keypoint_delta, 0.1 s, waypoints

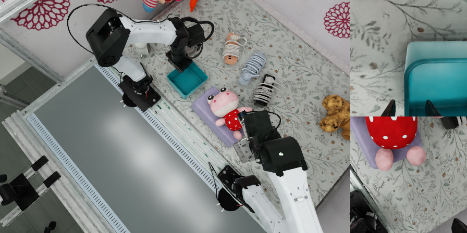R 274 671 81, 28 94 22, 86 -35 39, 91. L 21 812 437, 6 100 -3, 65 -6 -76, 34. Camera 863, 0 97 25, 100 0 0

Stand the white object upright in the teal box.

R500500500496502498503498502 L498507498494501493488500500
